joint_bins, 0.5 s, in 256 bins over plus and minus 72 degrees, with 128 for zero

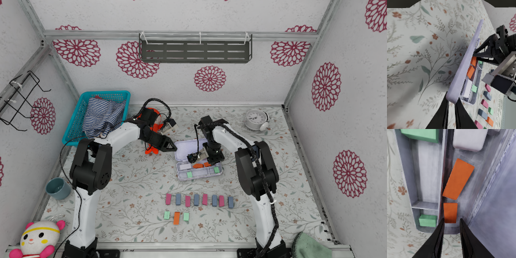R joints 23 126 98 -61 -1 -85, 388 -141 25, 2 0 -100, 95 30 2, 28. L joints -19 131 101 -41 44 12, 431 32 63, 1 -72 -69, -64 -53 55, 11. Camera -111 -50 875, 63 -1 -78, -1 -100 0

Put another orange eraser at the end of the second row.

128 128 127 129 128 128 78 128 128 128 128 128 128 16
